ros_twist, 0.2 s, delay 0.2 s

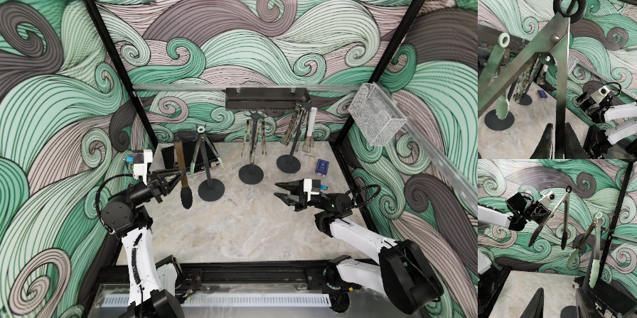R 209 -72 329, 11 96 28, 97 -16 20, 31. L 216 235 415, 54 -84 6, -77 -45 45, 11. Camera -130 60 887, 65 0 -76, 0 -100 0

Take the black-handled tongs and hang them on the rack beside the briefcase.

right_twist: {linear: {x: 0.000, y: 0.000, z: -0.002}, angular: {x: 0.00, y: 0.00, z: 0.00}}
right_gripper: {position: 0.030}
left_twist: {linear: {x: 0.100, y: 0.052, z: -0.025}, angular: {x: -0.01, y: -0.04, z: -0.01}}
left_gripper: {position: 0.000}
